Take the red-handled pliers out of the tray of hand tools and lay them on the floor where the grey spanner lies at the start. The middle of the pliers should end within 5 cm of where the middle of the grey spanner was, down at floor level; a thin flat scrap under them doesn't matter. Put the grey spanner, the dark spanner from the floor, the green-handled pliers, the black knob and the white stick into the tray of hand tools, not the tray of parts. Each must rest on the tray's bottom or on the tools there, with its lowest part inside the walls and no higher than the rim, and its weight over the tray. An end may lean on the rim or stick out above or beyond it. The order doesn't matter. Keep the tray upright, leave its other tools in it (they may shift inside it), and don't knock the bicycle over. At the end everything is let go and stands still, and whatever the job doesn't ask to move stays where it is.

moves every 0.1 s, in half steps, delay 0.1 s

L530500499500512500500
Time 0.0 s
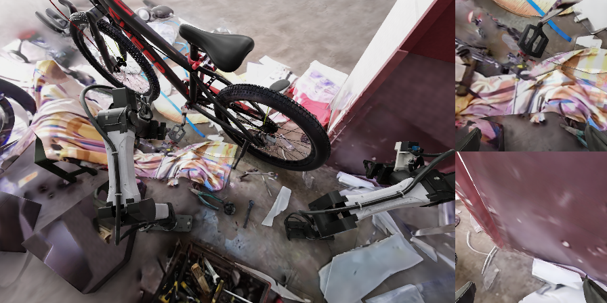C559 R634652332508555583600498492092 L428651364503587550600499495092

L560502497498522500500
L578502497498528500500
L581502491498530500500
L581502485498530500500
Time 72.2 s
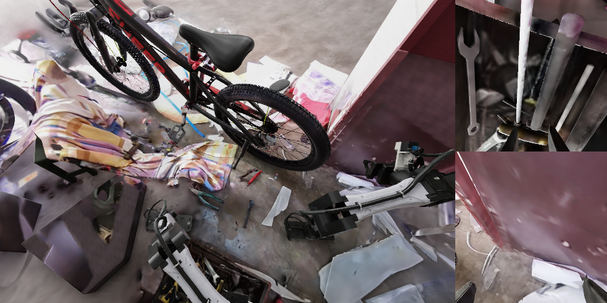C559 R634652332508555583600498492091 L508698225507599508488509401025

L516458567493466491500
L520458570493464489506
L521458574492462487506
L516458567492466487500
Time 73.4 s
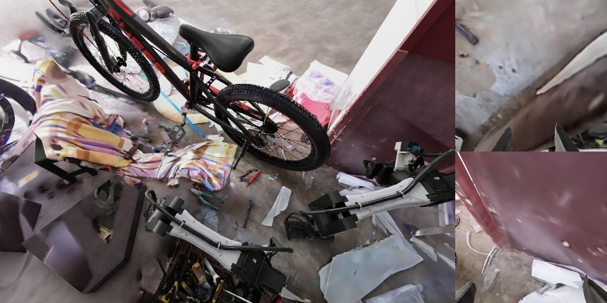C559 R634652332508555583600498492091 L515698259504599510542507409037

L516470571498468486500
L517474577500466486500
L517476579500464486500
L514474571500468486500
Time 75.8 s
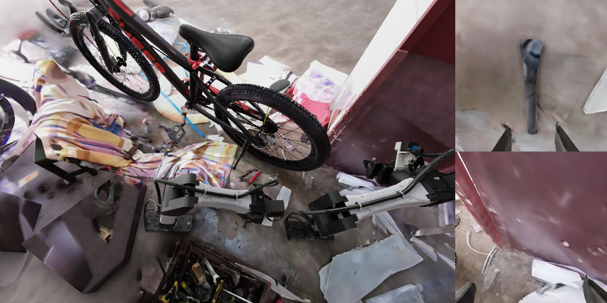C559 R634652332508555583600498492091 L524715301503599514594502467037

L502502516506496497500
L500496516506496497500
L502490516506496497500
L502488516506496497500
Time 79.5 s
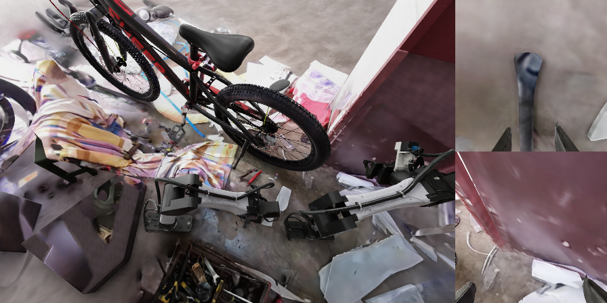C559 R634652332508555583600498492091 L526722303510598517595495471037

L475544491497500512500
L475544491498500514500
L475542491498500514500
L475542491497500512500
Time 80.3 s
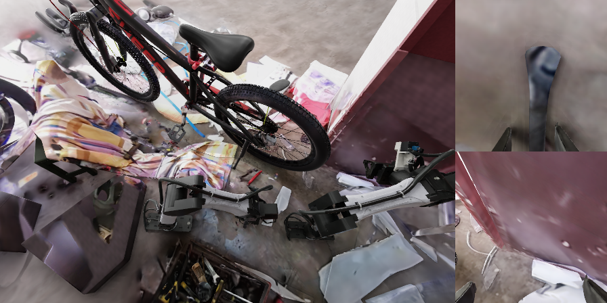C559 R634652332508555583600498492091 L523726303505598517596500471037

L496508496
L498508496
L498508496
L498508496
L498508496
L498508496
L498508496
L498508496
L498508496498500502463
L498508496498500502463
L494508497498500504485
L494508497498500502485
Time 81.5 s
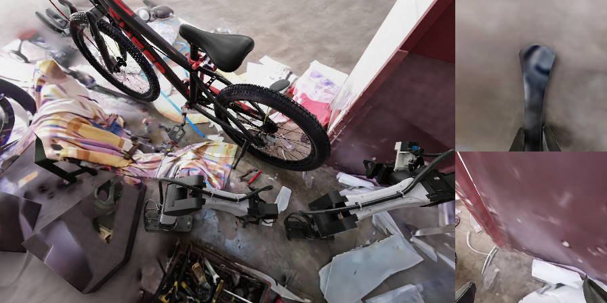C559 R634652332508555583600498492091 L523726303506598516596499471015

L496508496498500502485
L494508497
L494508497
L496508496
L494506499
L496506498
L496506498
L496506498
L496506498
L496506498
L496506498
L496506498
L494506499
L496506498
L496472498500516502490
L496438498500532504490
L500406496500546500490
L518376496499554492490
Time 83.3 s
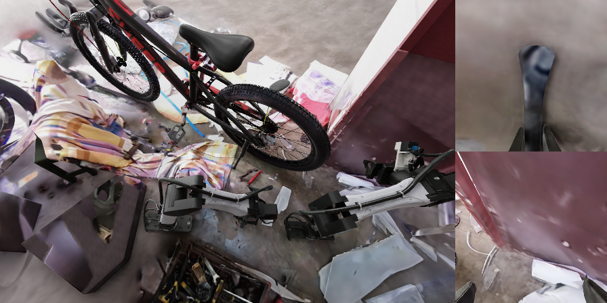C559 R634652332508555583600498492091 L518725302497599515592508462015

L537358490498558480490
L542352483499560474490
L531368468501560476490
L523382459501560478490
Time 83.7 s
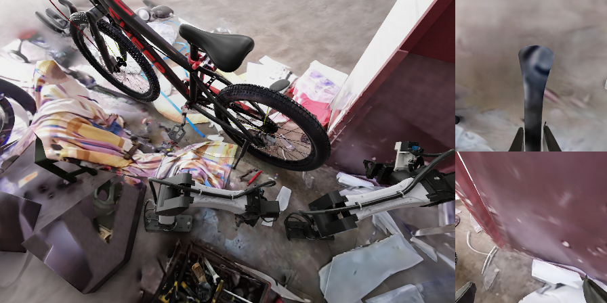C559 R634652332508555583600498492091 L519711298501599511579506439015

L516396448500558480490
L513400440500558480490
L510406430500556480490
L507410425499556478490
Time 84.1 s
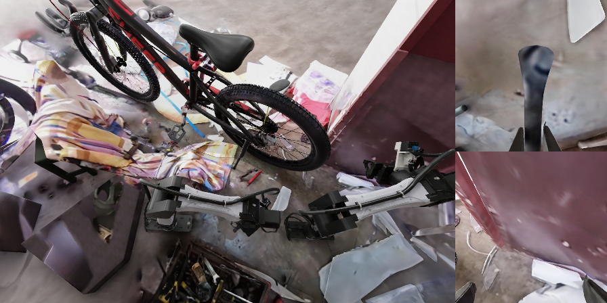C559 R634652332508555583600498492091 L518704287504600508558505418015

L512422450499540478490
L508424451497538478490
L508424443497542478490
L509428453497534478490
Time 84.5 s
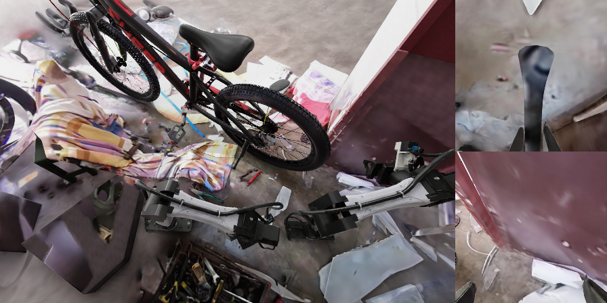C559 R634652332508555583600498492091 L516702277505600507539504408015

L510428449496536478490
L506430445496540480490
L504430429496548480490
L503434423494552481490
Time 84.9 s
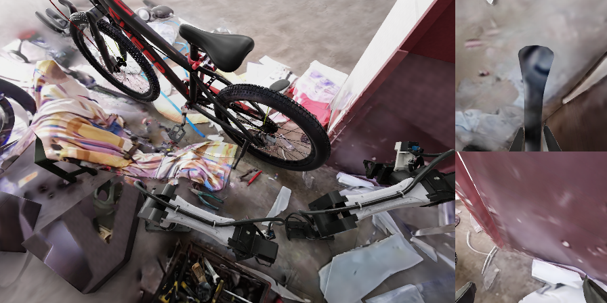C559 R634652332508555583600498492091 L513700266507600504519503402015

L501438423494552481490
L501444423494554483490
L501448421494554483490
L503450421492554485490
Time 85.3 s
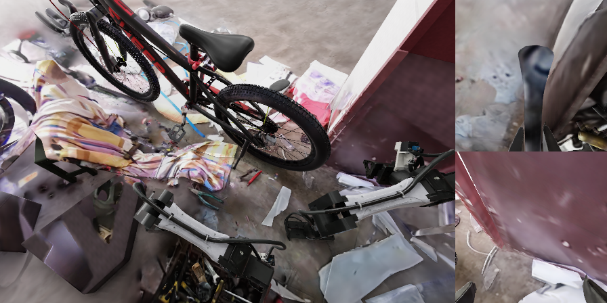C559 R634652332508555583600498492091 L510697253510600500492501400015

L502460425494552487490
L502466429495552489490
L503482441495544489490
L508498449493534489490
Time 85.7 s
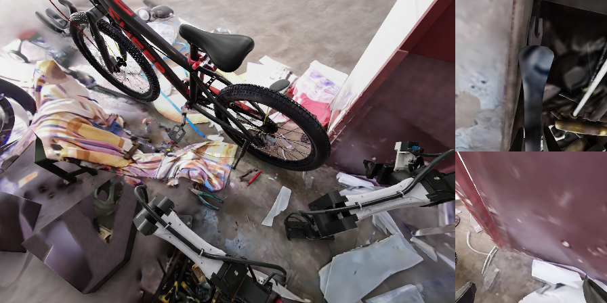C559 R634652332508555583600498492091 L507698242509600498468501405015

L514510468492520487490
L509522487495512491490
L504524500499508494490
L506516499499506494490
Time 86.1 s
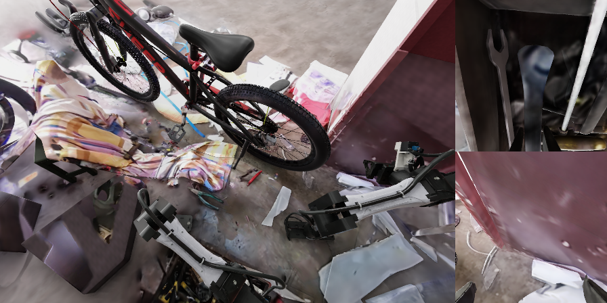C559 R634652332508555583600498492091 L508705239511599495461499408015

L510508497497504492490
L510498497497504490490
L510494497497504492490
L510492497497504492490
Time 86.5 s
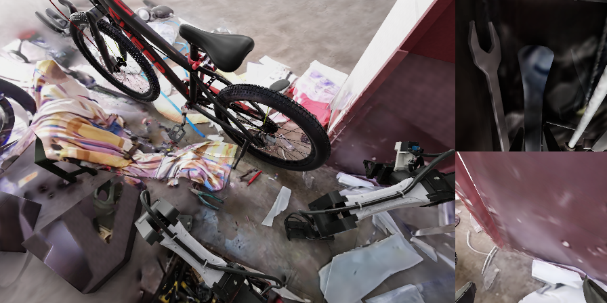C559 R634652332508555583600498492091 L507709239510599495461499408015

L512492497497504490490
L512494497497504490490
L510496499497504492490
L508498499497504494490
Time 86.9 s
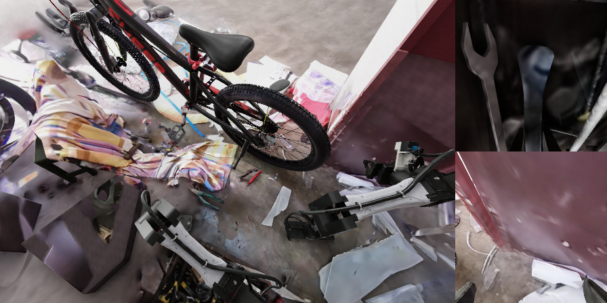C559 R634652332508555583600498492091 L508711238511599494461499408015

L506496501499504494516
L506494501499504494516
L506494501499504494514
L509496509501502494500
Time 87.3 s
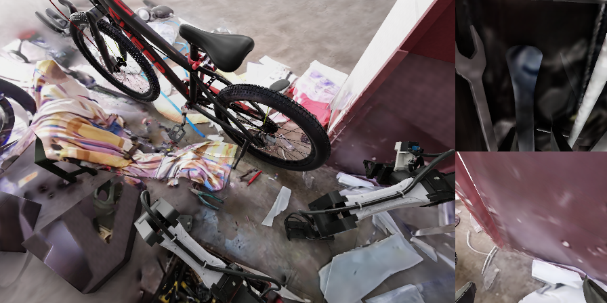C559 R634652332508555583600498492091 L507711236511599492459497409030

L511494511501502494500
L509496511503502494500
L509496509503502494500
L509494509503502494500
L511494511501500494500
L511494511501500494500
L511496511503502494500
L509496509503502494500
L511494511501502494500
L511496511501500494500
L509494511503502494500
L509496509503502494500
L511494511503502494500
L511494511503500494500
L511496511503500494500
L511450511501502494500
L511404511503502494500
L514362513501502492500
L531334505492502481500
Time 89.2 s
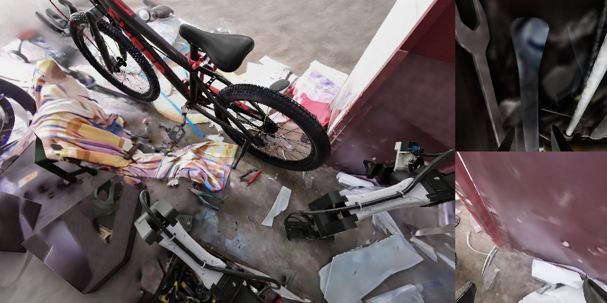C559 R634652332508555583600498492091 L504704239505600497459499409030

L518366530490502479505
L502398556490502479505
L489416576492504481500
L476436585494504485500
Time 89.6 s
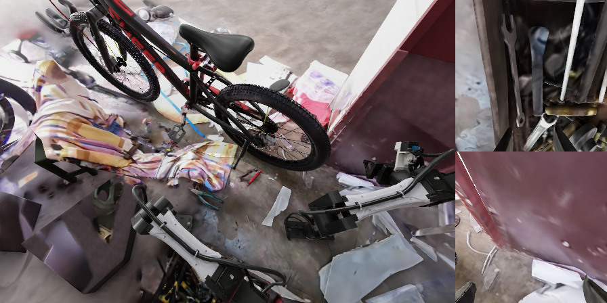C559 R634652332508555583600498492091 L504691244509599494460498409034

L470454588497506488500
L466464588497506490500
L479466561497506488500
L479464559495506489508
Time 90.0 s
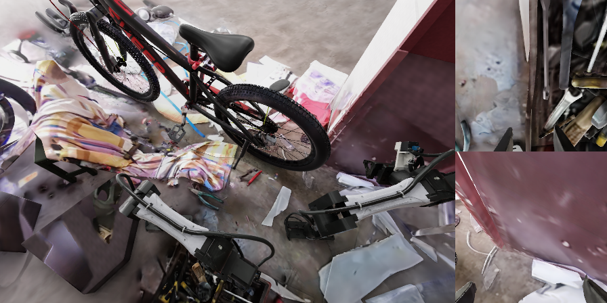C559 R634652332508555583600498492091 L499689257509599495460499408034

L474468567497506488508
L465468584497506488500
L477466559496508486500
L477468559497508488500
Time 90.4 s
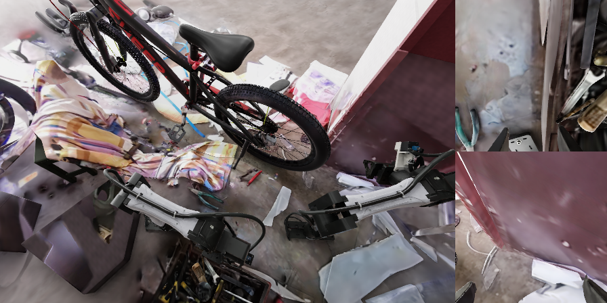C559 R634652332508555583600498492091 L494688268510599494460499408042

L471474566497508490500
L465474581497506490500
L474470555496510486500
L474474555498512486507
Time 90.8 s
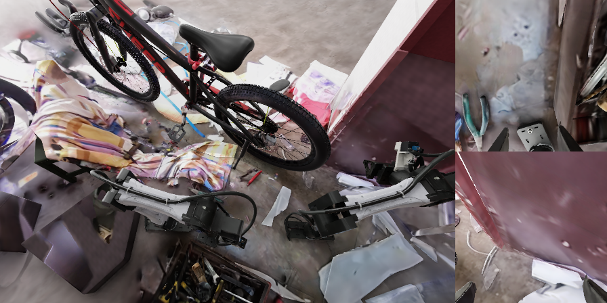C559 R634652332508555583600498492091 L489688278509599493460498408042

L469482564499510490507
L463484579499508490500
L474480553499510488500
L474484551500514486500
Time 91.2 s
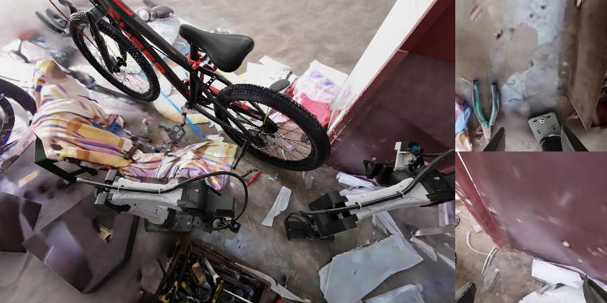C559 R634652332508555583600498492091 L485688289509599492461497408048

L469488560501514488500
L460492575501512490500
L473488549501514488500
L473490547503516488500
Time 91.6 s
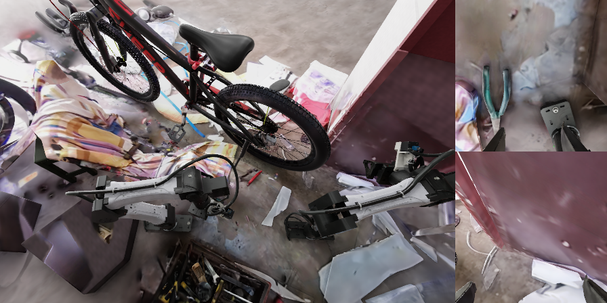C559 R634652332508555583600498492091 L480690299510599491461496408048

L468492556503516488500
L462496571503514490500
L473492547503516490500
L473494545505518489500
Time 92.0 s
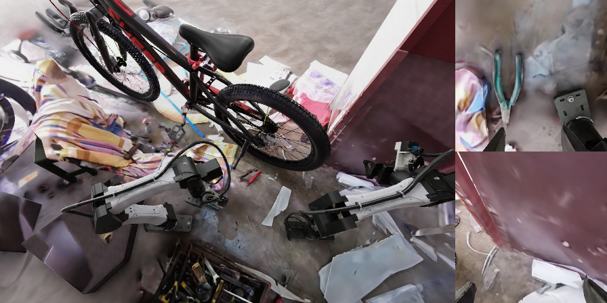C559 R634652332508555583600498492091 L475691310511599490461495408048

L470498554503516490500
L464502569505514491500
L475498547505516491500
L479512543505518491500
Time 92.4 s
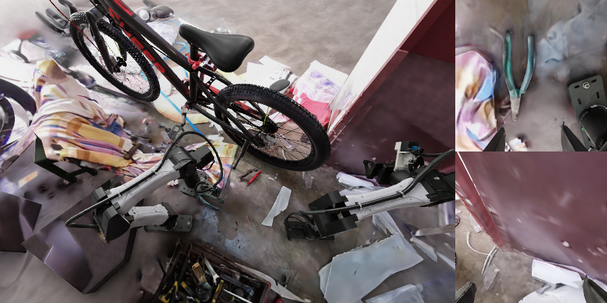C559 R634652332508555583600498492091 L469694318510599488460493409048

L479526549507516491500
L476538557507512491500
L482544540507512493500
L491542525507512493500
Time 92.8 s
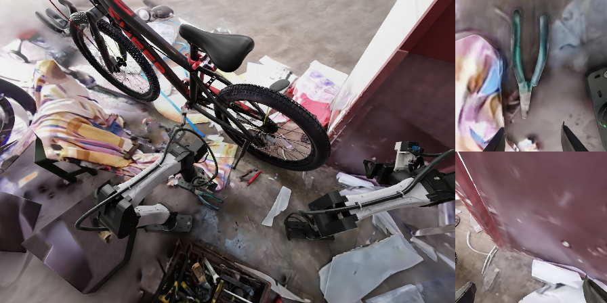C559 R634652332508555583600498492091 L466702326512599488458494410048

L495538513505510493500
L495528513505508493500
L497520512505506493500
L499512512507504493500
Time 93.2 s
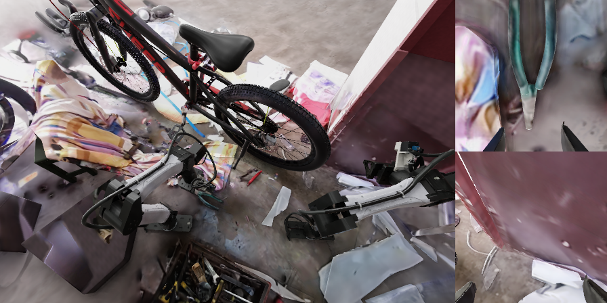C559 R634652332508555583600498492091 L465710327511598487454493411048

L501506512507502493500
L503504510507502493500
L503502512507502493500
L503502510507502493500
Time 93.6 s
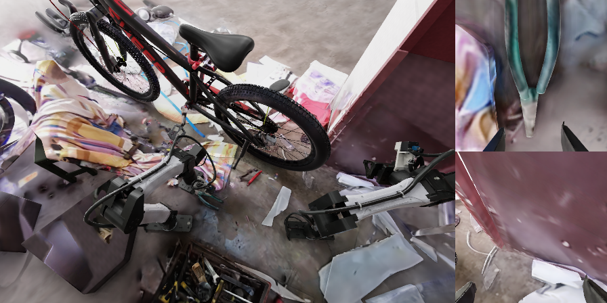C559 R634652332508555583600498492091 L465714327511598487454493412048

L503502512507502493500
L503500512507500493500
L503494512507500493500
L503490512507500493500
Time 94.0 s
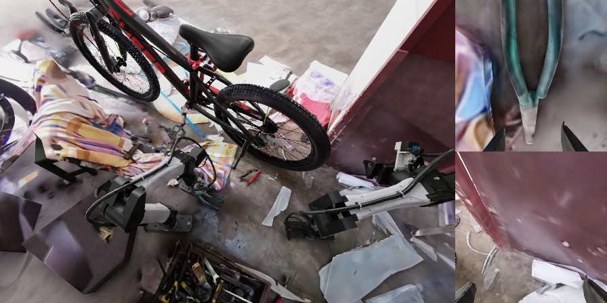C559 R634652332508555583600498492091 L464716326511598487454493412048

L504486514507500493500
L504486514507500493500
L506486513507500493500
L506486513507502493500
L506486513507502493500
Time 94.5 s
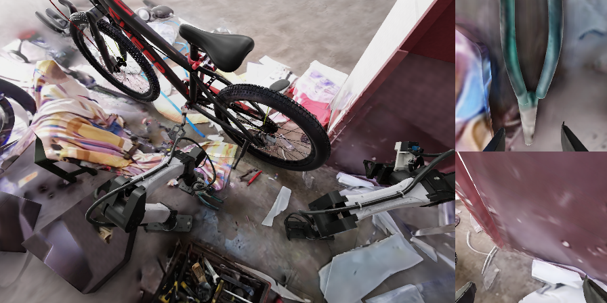C559 R634652332508555583600498492091 L464716327512598486454493412048

L505486511507502495500
L505488509507500495500
L505490509506500497500
L505492506
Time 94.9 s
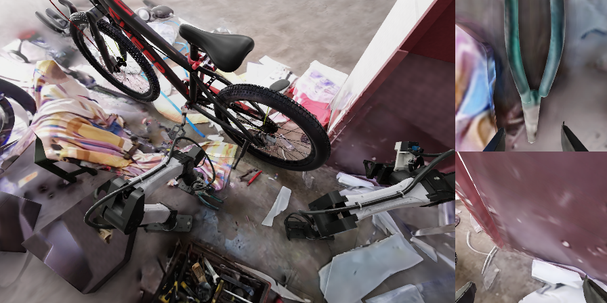C559 R634652332508555583600498492091 L465715327514598489453497412048

L503494506
L503496506
L502496504
hold
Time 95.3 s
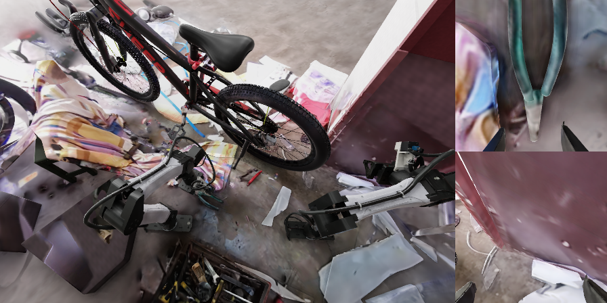C559 R634652332508555583600498492091 L465715328514598489453497412048

hold
hold
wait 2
L499520494498502500500
L499536490
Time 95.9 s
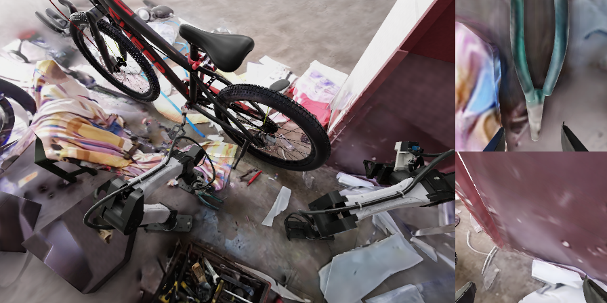C559 R634652332508555583600498492091 L465715329515598491453499412048

L496548480496504500500
L486556469491502505500
L489552471489502505500
L489546473489502505500
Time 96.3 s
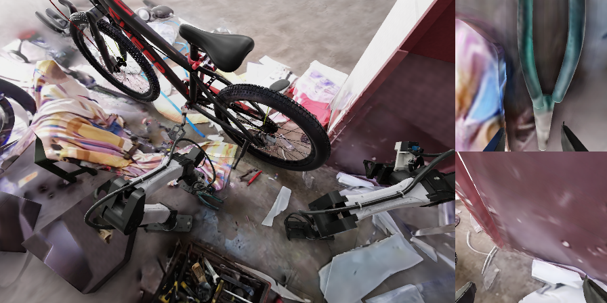C559 R634652332508555583600498492091 L466719330516598494453502412048

L489542473489502505500
L489540473491502505500
L489534475491502505500
L489534473491502505500
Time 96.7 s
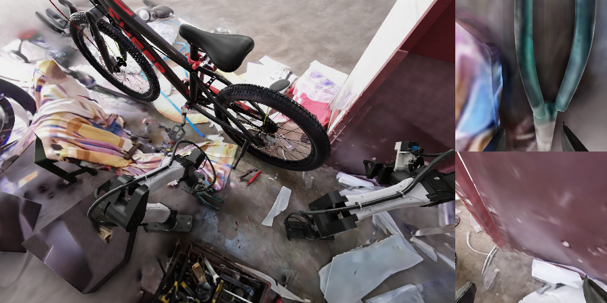C559 R634652332508555583600498492091 L466723330516598493453502412048

L489536475491502505500
L489534473489502505500
L489530471489502505500
L489524473491502505460
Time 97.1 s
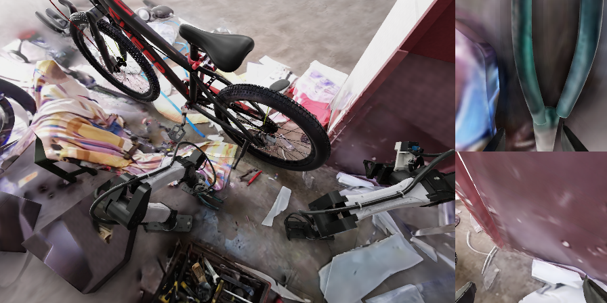C559 R634652332508555583600498492091 L466725330516598493453501412048

L489522473491502505460
L491520477492502503471
L492520479492502503490
L489520477493502505500
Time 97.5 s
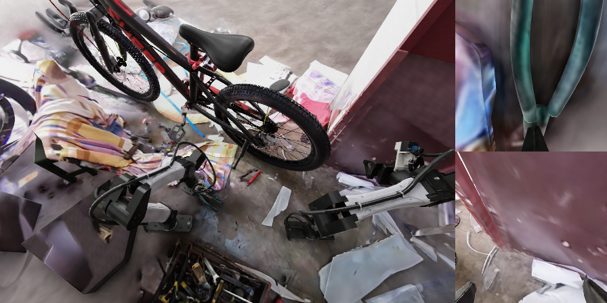C559 R634652332508555583600498492091 L466724329516598492453501412000

L489520477493502505500
L489520477493502505500
L489520477493502505500
L490520479493502505500
L490520479493502505500
L490520479493502505500
L490520479493502505500
L490520479493502505500
L490520479493502505500
L490520479493502505500
L490520479493502505500
L490520479493502505500
L490520479493502505500
L489520477493502505500
L490520479493502505500
L492494483493502505500
L492470485493502505500
L495458491494502503524
L505452509502502498524
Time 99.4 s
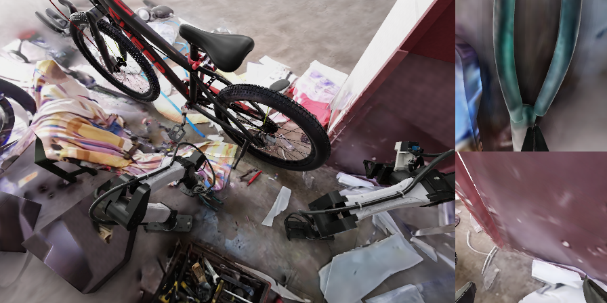C559 R634652332508555583600498492091 L464723325512598486453494412007

L512450519507502495539
L508454513506502495524
L507464511506502495512
L507474511506502495500
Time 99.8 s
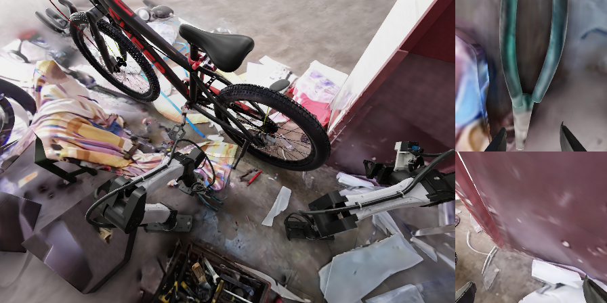C559 R634652332508555583600498492091 L464717327513598488452496412046

L505482509
L505484507
L505484507
L505486507
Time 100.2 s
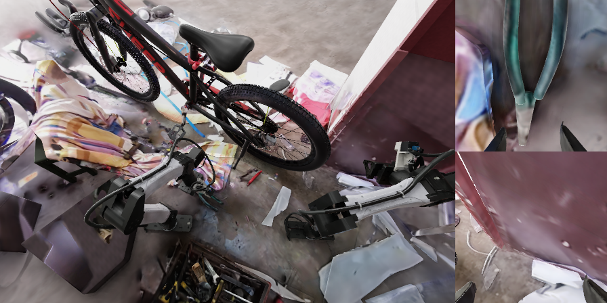C559 R634652332508555583600498492091 L465716327514598489452497412046

L502492504
L502496502
hold
hold
